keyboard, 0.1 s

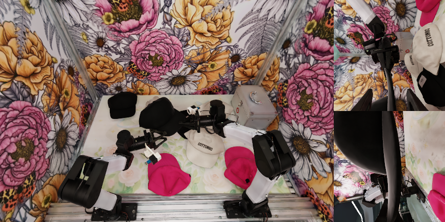R 66 653 477, -99 12 -3, 12 98 -16, 5. L -21 665 408, 96 -3 27, 3 100 1, 49. Camera 866, -1 76 65, 100 1 0

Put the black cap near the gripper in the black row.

R> x5 L> d3 w1
